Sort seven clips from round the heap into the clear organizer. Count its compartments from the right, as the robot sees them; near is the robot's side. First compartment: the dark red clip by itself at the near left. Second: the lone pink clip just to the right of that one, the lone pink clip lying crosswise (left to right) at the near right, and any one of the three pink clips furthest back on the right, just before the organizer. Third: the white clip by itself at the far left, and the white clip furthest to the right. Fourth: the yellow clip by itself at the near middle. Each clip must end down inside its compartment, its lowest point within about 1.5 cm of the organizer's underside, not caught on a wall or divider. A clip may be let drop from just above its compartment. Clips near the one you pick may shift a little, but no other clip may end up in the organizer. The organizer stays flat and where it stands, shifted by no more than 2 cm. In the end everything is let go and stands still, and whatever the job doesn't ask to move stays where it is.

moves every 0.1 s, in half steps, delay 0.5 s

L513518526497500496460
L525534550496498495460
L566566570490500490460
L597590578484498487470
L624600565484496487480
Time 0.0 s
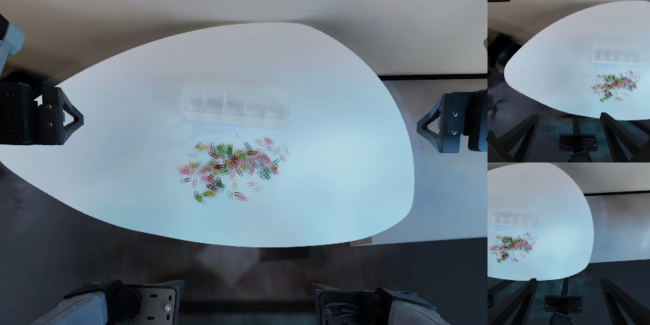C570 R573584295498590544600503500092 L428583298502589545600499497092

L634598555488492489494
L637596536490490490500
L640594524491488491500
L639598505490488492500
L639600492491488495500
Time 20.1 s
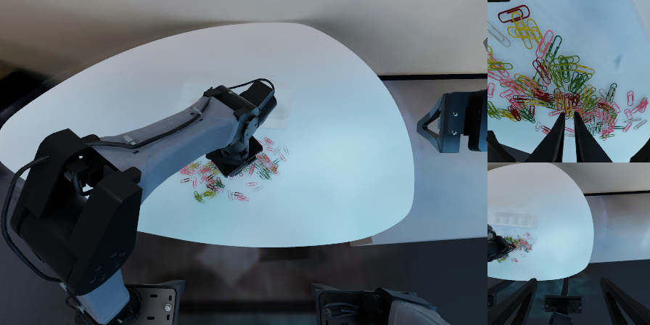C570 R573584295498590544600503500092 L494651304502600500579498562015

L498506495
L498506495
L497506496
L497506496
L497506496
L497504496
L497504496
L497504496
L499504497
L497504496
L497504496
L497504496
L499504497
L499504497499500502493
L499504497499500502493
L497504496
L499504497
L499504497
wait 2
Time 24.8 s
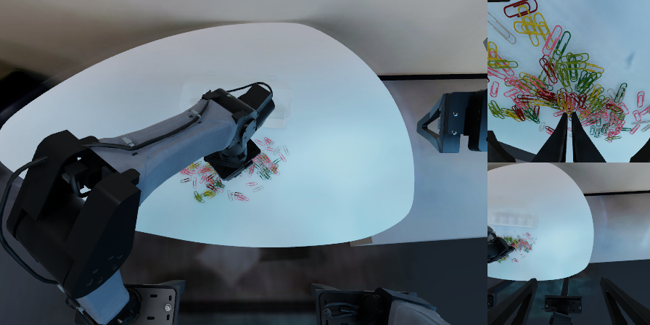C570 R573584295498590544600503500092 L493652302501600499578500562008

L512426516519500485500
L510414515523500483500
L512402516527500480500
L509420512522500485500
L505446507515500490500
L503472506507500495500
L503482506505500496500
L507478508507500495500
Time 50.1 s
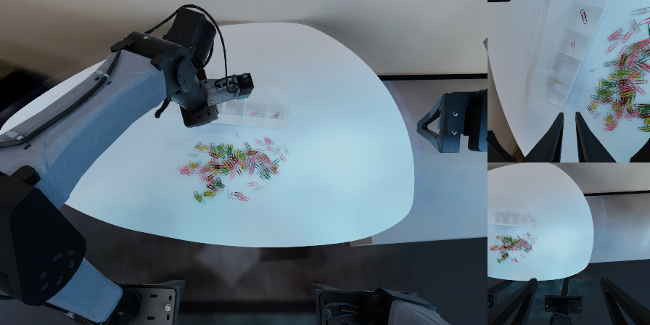C570 R573584295498590544600503500092 L478629329513594530527526407020

L493532476486504504500
L496514482492502502500
L495510484495502502500
L495510484495502502500
L494510485495500502500
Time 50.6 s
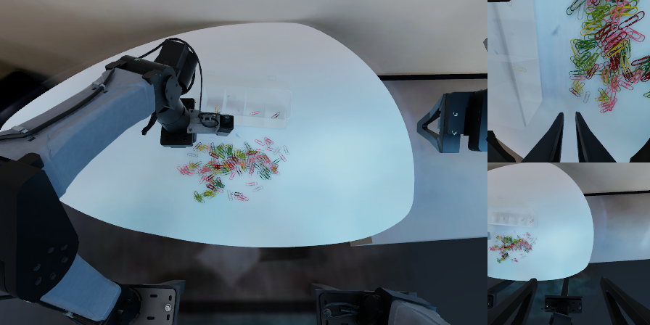C570 R573584295498590544600503500092 L465643319504599512498512401020

L494510485495500502500
L494510485495500502500
L495510484493500501500
L495510484495502502500
L496508486495502502500
L496508486495502502500
L495506488
L495506488
L496506486
L498506487
L498506487
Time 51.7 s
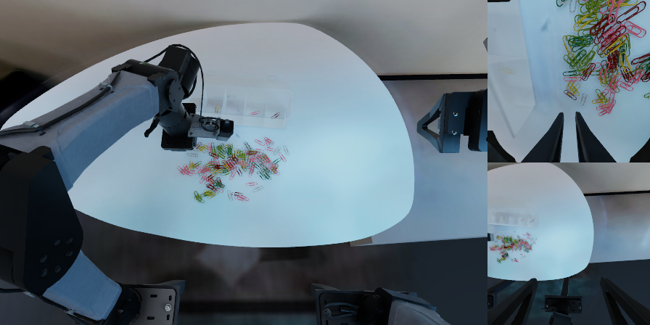C570 R573584295498590544600503500092 L465645318504599510497510401020

L495506488
L495506488
L495506488
L498506487
L495506488
L485532469485498503500
L473558449476498507500
L476564448473498508500
L481556460477498505500
L487544474482498504500
L487540474482498504500
L493518492492500502500
L502500505500500500500
L502500505
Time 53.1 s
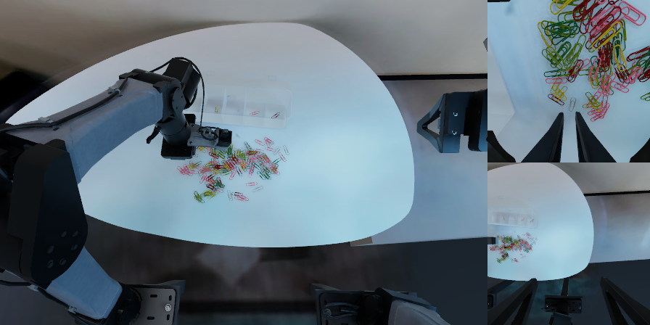C570 R573584295498590544600503500092 L463652313501600501497501400020

L502502505
L500502504
L500502504
L500502504
L502502505
L500502504
L500502504
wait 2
L500508500497500501480
L498512499496500500480
L505460521514500496493
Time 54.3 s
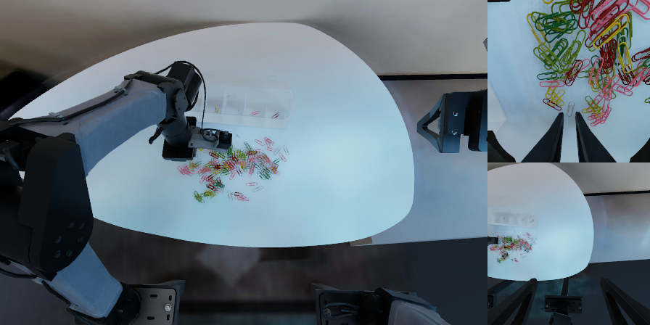C570 R573584295498590544600503500092 L463653313500600500497500400020

L514408542533500490493
L530374562543504487493
L546346575553506483493
L566356593550510484493
L581384594542514486493
L597418598532516488493
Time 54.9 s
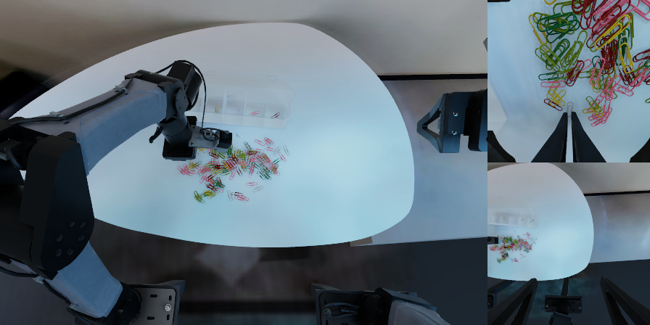C570 R573584295498590544600503500092 L463653313501600500497500400008

L602448597524516490493
L596490579513514493493
L588510564508514498493
L548538529497508501493
L516560504488504505493
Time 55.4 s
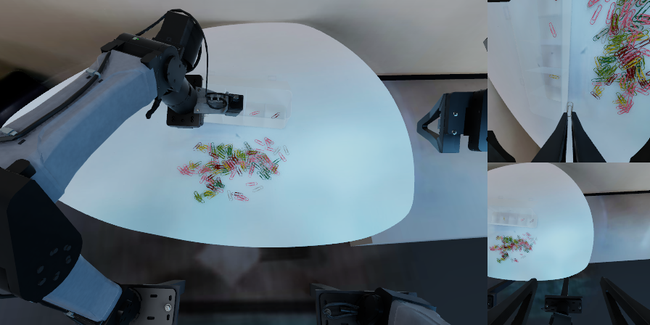C570 R573584295498590544600503500092 L473630331511595529494530405008

L496546491488500505493
L495526493492500502493
L497510494
L497504494
L497504494
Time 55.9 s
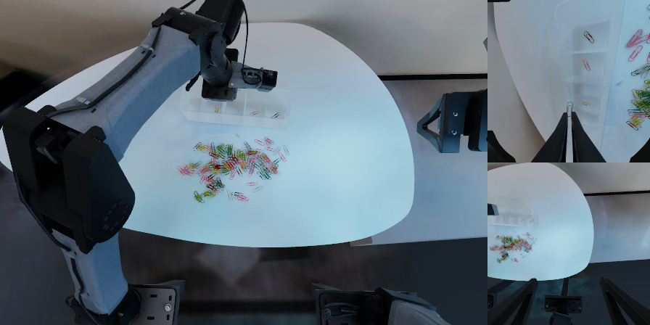C570 R573584295498590544600503500092 L490631345516593534487536408008

L497504494
L497504494
L497504494
L497504494
L496502495
L496502495
L497502496
L496502498
L496502498
L496502498
L496502498
L496502498
L496502498
L496502498
L496502498
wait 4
R487514525501486498460 L501482498504500500514
R473528549500472496460 L501460498508500498513
R437556573499446493460 L492436502515498494511
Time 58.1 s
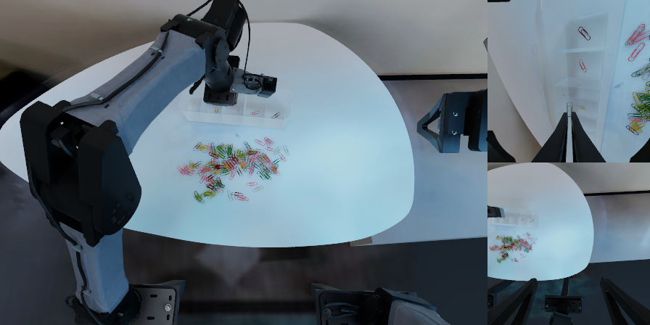C570 R573584295498590544600503500092 L490635345515594531487533407008

R406582590497426489467 L483410502518496492500
R375594582500410487476 L436388500521486491500
R361590575507404488492 L395372495524478490500
R352586558511400488500 L355386482522470494500
R347584546515400490500 L340404472518466496500
R342586527516400491500 L344428456513464498500
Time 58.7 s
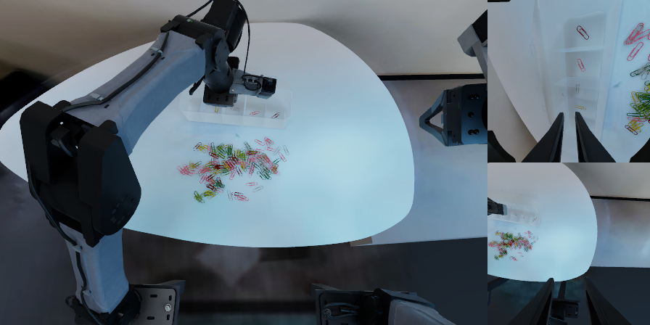C570 R568588300494591541599501514036 L489635344514594531487533406019

R340588513515400492500 L351440448510464499500
R341590495516402495500 L372450442510468499500
R343592483516404495500 L388452441510472499500
R352598463514406496500 L425468454507480499500
R357600454513408498500 L450484466504486500500
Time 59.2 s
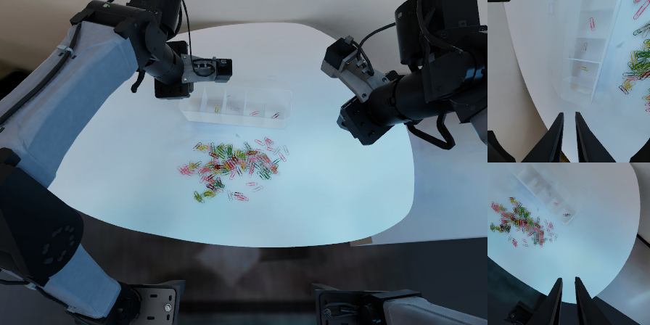C570 R541607309479593532573493568020 L463620341510591540505539408019

R381600451508420498500 L478488481504494500500
R402602451502430496500 L493486492504498500500
R449592461492456493500 L500472500509500500500
R484586466482478490500 L501470503512500500500
R501560478483490493500 L501468503512500500500
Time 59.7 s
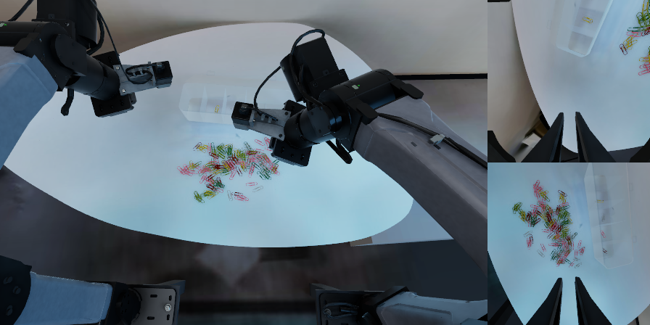C570 R511625305469593521521485597020 L438617330501592540525539411019

R501538482488494498500 L501470503512500500500
R500522484491494500500 L501468503512500500500
R499518486493496501500 L501468503512500500500
R498518483493496501500 L501468503512500500500
R500518484493496501500 L501468503512500500500
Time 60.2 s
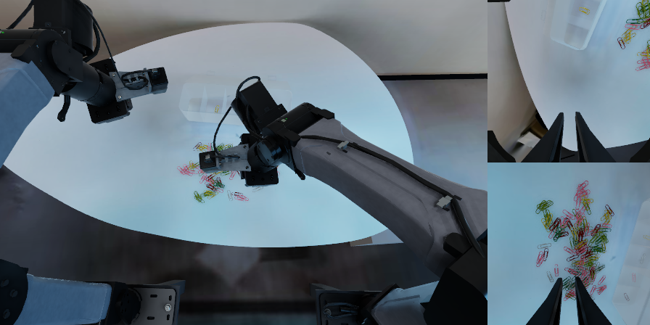C570 R499640298469595509489486598020 L436619328500593538527536411019

R500518484493496501500 L501468503512500500500
R500518484493496501500 L501472503512500500500
R499516486493496501500 L500480504507500499500
R499516486493496501500 L502492505
R499516486493496501500 L501498507
R499516486493496501500 L501498507
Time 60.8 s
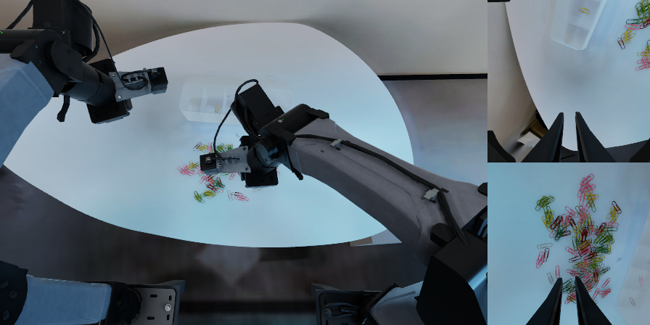C570 R499643297470595507488489599020 L436618328500592539527537411019

R499516486493496501500 L502498508
R499516486493496501500 L501498507
R500514488493496501500 L501498507
R499510493 L501498507
R498506495 L502498508
R500504496 L502498508
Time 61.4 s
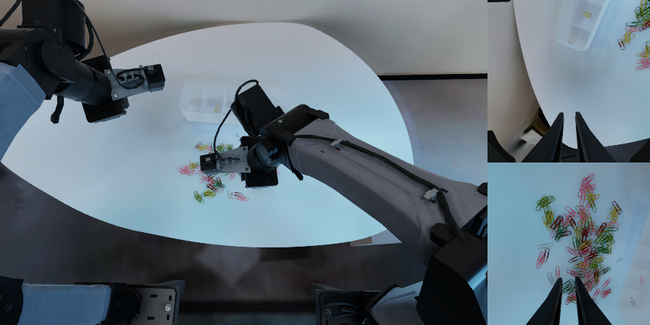C570 R499643297470595507488489599020 L436615327500591541527540412019

R500504496 L502498508
R502504496 L502498508
R502506496 L501498507
R502506496 L501498507
R500506496 L501498507
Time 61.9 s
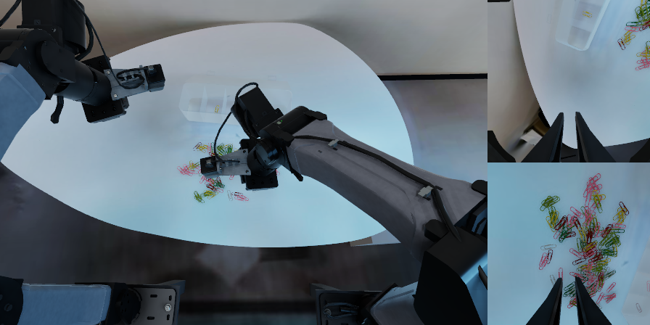C570 R499644296469595504486491599020 L436615327500591541527540412019

R500504496 L502498508
R502504496 L502498508
R501506498 L503498506
R500520488493500496500 L501498507
R498534478490498492500 L501498507
R501544478487498491500 L502498508
R504544477487500491500 L503498506
R505538482489500492500 L501498507
R504534484490500492500 L501498507
R503536486489500492500 L503498506
R506540485487502491500 L501498507
R502520492493502496500 L501498507
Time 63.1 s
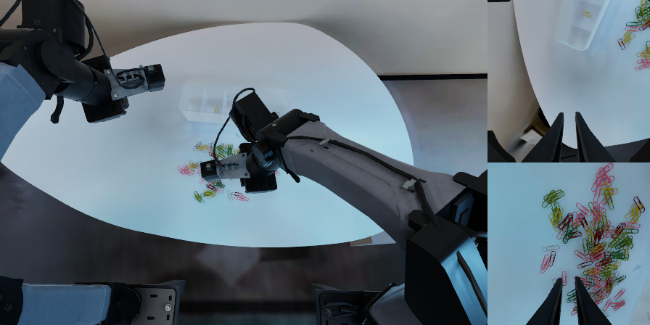C570 R499648294472596500485495599020 L436615327500591541527540412019

R501504498498502499500 L502498508
R501504498 L503498506
R501506498 L501498507
R501506498 L501498507
R501506498 L502498508
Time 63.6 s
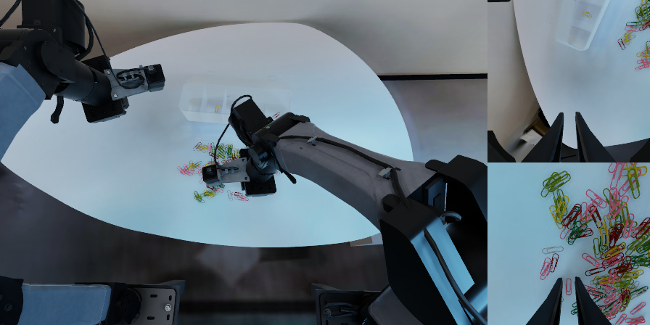C570 R500653293475597496485500599020 L436615327500591541527540412019

R501506498 L502498505
R501506498 L502498505
R501506498 L502498508
R501506498 L502498508
R501506498 L502498508
R501506498 L501498507
R501506498 L501498507
R501506498 L501498507
R501504498 L502498505
R502510496496500498480 L502498508
R503516495495500497480 L501498507
R489458524513504509493 L502498505
R476402553530508521493 L502498505
R474372590538520527493 L501498507
R471344623544528533493 L501498507
R480342662544538536493 L502498505
R496360675539544533493 L502498505
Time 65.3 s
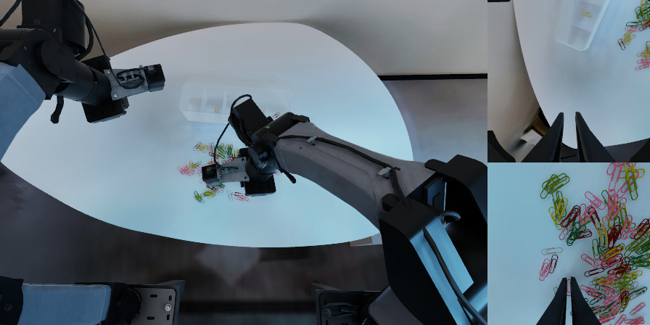C570 R499653293474597496485500599007 L436615327500591541527540412019

R511384677534548530493 L502498505
R518408676527550526493 L501498507
R527438660520546522493 L502498505
R531446649518542521493 L502498505
R525484591509528512493 L502498505
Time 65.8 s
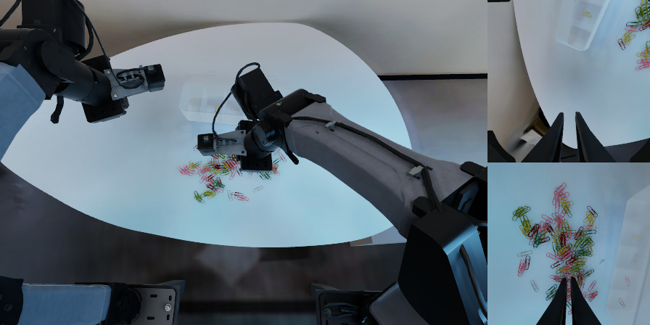C570 R496639309464592514499485599007 L436615327500591541527540412019

R515518543499516502493 L501498507
R504512514500506500493 L502498505
R500496512 L502498505
R500474513508504502493 L502498505
R500468513510504503493 L502498505
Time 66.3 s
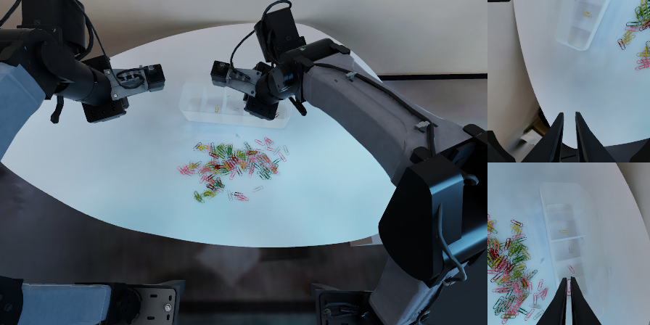C570 R501631339461586533529477593007 L436615327500591541527540412019

R500468513510502503493 L502498505
R500468513510502503493 L502498505
R500468513510502503493 L502498505
R500468513510502503493 L502500505
R500468513510502503493
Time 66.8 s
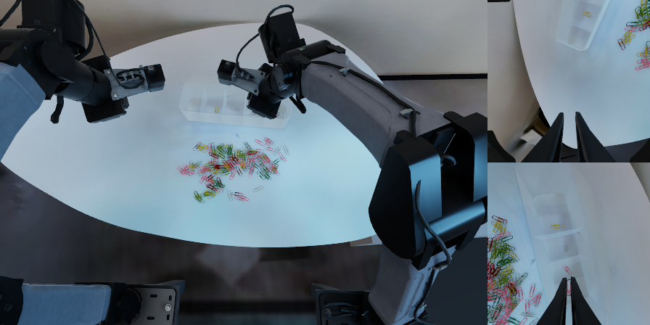C570 R503637341463587531532481593007 L436615327500591541527540412019

R500468513510502503493 L502504501
R500468513510502503493 L502506501
R498470512510502503493 L502506501
R499470511508502502493 L502506501
R500472509508502502493 L502506501
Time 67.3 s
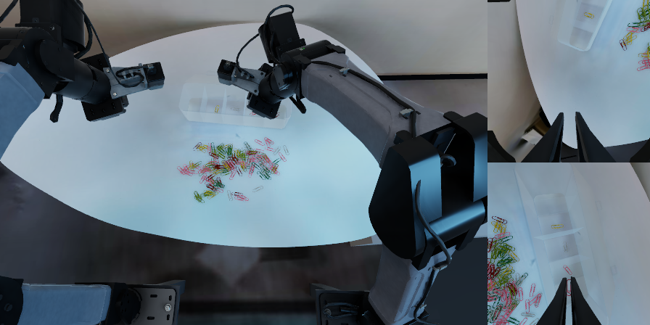C570 R503637341463587531533481593007 L436614328500591543527541413019

R500472509508500502493 L502506501
R500472509506500501493 L502506501
R500472509506500501493 L501504498
R498472508506500501493
R499474506506500501493
R499474506506500501493
R499474506506500501493
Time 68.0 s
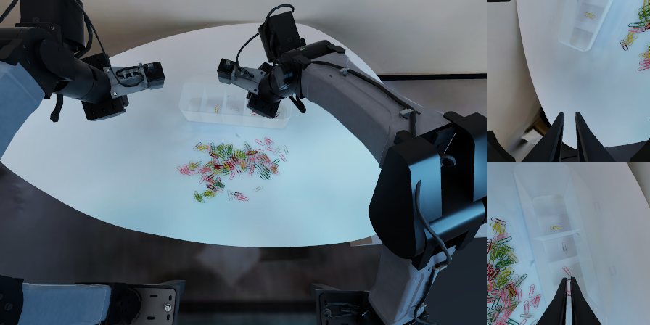C570 R503637341462587532533480592007 L436614328500590543527541413019

R499474506506500501493
R499474506506500501493
R501474507506500501493
R501476507506500501493
R500476504506500501493
R500478504
R500478504
R500478504
R500478504
R500478504
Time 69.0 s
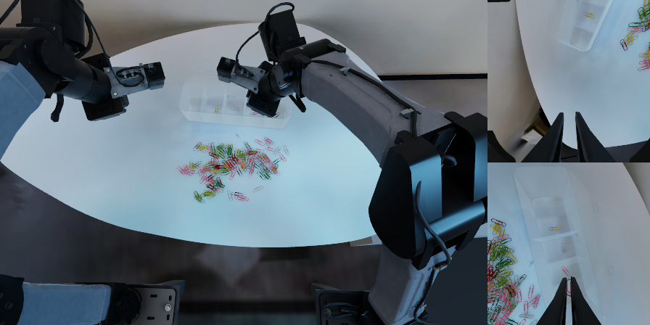C570 R502636342462587533533480592007 L436615328500591542527541413019

R500478504
R501482503
R501488503
R501496503
hold
R501504503
R502504501
R502504501
R502504501
